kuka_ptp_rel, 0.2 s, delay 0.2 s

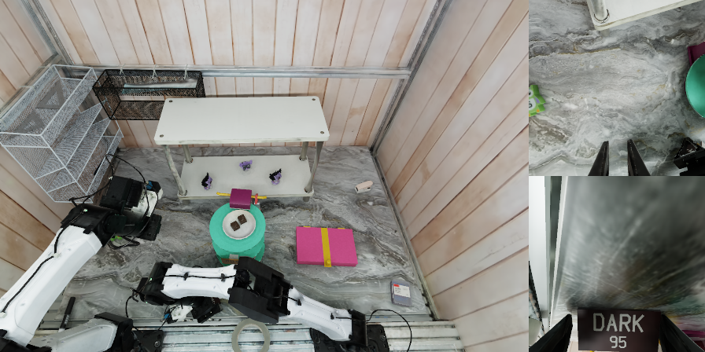R joints 79 145 121 -87 15 -36, 120 77 15, 17 -40 -90, 89 45 -3, 77. L joints -14 67 60 -57 0 1, 268 236 187, 43 -11 -90, -26 -97 0, 15. Camera -118 -57 882, 63 -2 -78, -2 -100 1

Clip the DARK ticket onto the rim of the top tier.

R: PTP_REL {A1 0.04, A2 -0.09, A3 -0.15, A4 0.06, A5 0.01, A6 0.01}
R: GRIP(72.8)
L: GRIP(15.0)
